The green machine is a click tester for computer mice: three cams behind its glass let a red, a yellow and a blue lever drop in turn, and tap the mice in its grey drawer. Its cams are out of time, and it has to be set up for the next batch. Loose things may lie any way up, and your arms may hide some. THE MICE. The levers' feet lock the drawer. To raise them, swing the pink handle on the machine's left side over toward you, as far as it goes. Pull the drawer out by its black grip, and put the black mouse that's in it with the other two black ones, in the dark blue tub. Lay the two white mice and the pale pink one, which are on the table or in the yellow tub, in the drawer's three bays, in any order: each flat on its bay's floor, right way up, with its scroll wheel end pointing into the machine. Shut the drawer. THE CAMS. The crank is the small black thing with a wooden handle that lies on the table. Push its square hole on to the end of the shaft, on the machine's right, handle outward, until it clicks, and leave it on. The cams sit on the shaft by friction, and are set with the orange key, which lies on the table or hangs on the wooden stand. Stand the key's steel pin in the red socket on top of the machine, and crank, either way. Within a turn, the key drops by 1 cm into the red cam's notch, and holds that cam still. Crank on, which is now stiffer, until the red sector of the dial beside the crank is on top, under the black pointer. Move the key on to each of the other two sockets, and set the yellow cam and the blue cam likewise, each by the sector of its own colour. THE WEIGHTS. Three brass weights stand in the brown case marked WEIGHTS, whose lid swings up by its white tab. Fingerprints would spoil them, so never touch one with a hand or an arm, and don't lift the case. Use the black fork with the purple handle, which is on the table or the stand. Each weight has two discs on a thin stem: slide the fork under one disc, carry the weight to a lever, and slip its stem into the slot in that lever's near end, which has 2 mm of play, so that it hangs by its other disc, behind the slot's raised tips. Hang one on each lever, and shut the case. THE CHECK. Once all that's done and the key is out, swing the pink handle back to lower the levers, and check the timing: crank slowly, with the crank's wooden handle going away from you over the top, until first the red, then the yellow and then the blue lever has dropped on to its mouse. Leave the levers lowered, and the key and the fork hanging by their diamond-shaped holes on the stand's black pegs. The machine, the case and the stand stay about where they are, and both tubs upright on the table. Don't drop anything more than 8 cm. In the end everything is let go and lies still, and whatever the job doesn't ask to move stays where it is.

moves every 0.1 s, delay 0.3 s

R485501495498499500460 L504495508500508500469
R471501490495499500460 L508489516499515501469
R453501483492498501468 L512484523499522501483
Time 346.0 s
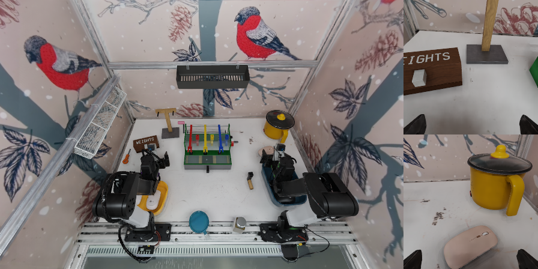C550 R599690380511522597599498489095 L438695377493532595600498508095

R447502478490501501488 L517481526499526502500
R448507476487504501494 L521485524498529502500
R451510476485506500500 L523490522496531502500
R454507478486508500500 L523492520496531502500
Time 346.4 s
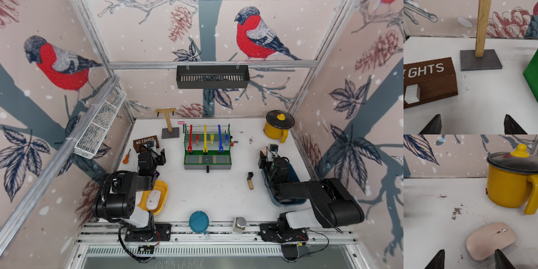C550 R582689376502526596600498499044 L438689384506530595600498495064

R455504478487508500500 L523491519496531502500
R455504478488509499500 L523491518496531502500
R455506478487508498500 L522491517496531502500
R454508477487508498500 L521491516496531502500
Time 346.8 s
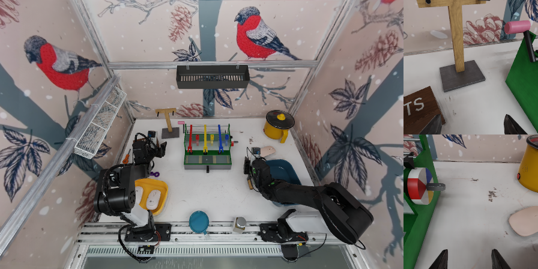C550 R560691368497540592600499504044 L443684393530532590595499469064

R454506476488507498500 L521492514496531501500
R453505476488507498500 L520492513495531501500
R453505476489506498500 L520492512495530500500
R453504476489506498500 L519492511495530500500
